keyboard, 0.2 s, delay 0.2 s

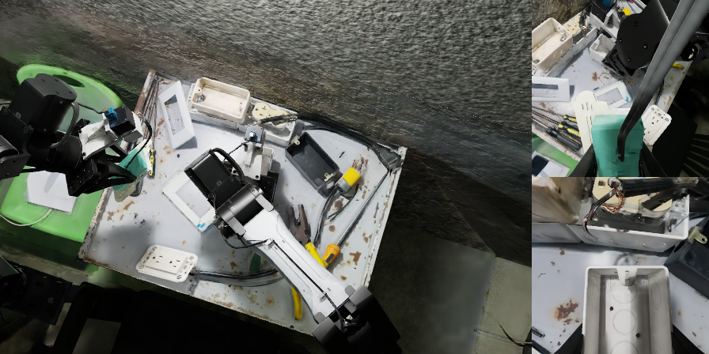R -25 1075 258, 14 84 53, 97 -2 -23, 59. L -221 893 222, 64 77 -1, 29 -25 -92, 36. Camera 1121, 0 97 23, 100 0 0

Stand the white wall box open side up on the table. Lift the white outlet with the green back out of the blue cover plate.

R> d1 x40 L> x36
